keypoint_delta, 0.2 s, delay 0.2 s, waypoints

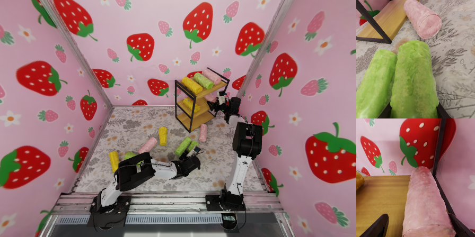R 256 595 666, -54 15 83, 84 0 54, 74. L 81 774 335, 28 50 82, 81 34 -48, 43. Camera 799, 0 77 64, 100 0 0

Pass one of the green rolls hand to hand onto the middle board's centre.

R496505503501502504513504503 L502443506490506492539524474
